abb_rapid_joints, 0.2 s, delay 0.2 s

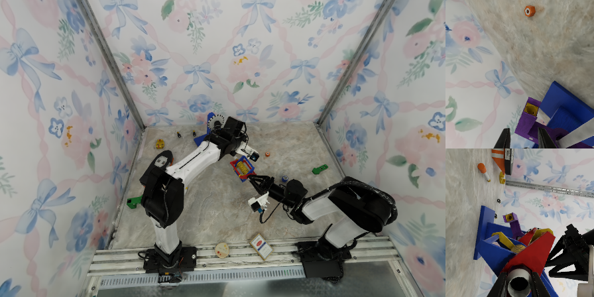R joints 40 93 14 76 -12 -99, 267 -36 148, 61 79 -6, -7 12 99, 21. L joints -37 104 89 -27 -3 99, 418 3 222, 62 -42 -66, -43 52 -73, 24. Camera -123 113 859, 62 -3 -78, -5 -100 1
T_ROB_R: MoveAbsJ [39.7,93.0,14.0,75.5,-12.5,-98.6], vmax, fine, tool0;
T_ROB_R: g_MoveTo 21.2;
T_ROB_L: MoveAbsJ [-36.5,103.5,88.9,-27.2,-2.6,99.3], vmax, fine, tool0;
T_ROB_L: g_MoveTo 24.4;

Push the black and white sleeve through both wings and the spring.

T_ROB_R: MoveAbsJ [39.5,93.4,14.9,74.5,-12.4,-98.9], vmax, fine, tool0;
T_ROB_R: g_MoveTo 0.0;
T_ROB_L: g_MoveTo 24.3;
